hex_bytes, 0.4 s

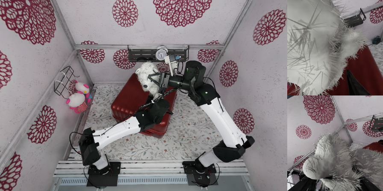R 47 388 438, -90 11 43, 42 52 74, 66. L 64 547 454, 2 18 98, 95 30 -7, 50. Camera 894, 0 77 63, 100 0 0

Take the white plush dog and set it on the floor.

7F97F380C800800800BB07DB7995C480C8057FA3E6
